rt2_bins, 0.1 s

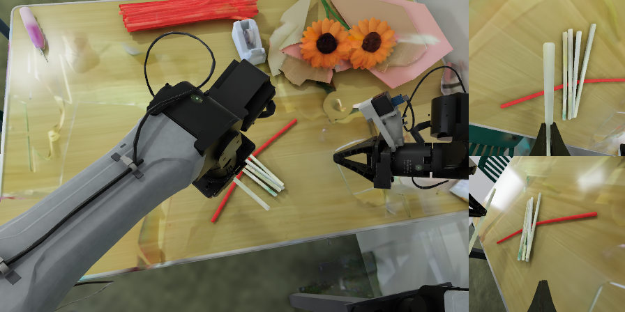R 287 -240 78, 35 76 -54, 55 -64 -54, 0. L 292 -24 95, 11 -19 -98, 59 -78 22, 6. Camera 119 36 621, 34 -14 -93, -18 -98 9

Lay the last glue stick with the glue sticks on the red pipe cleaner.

0 128 128 128 128 128 128 255 129 126 125 129 127 127 255
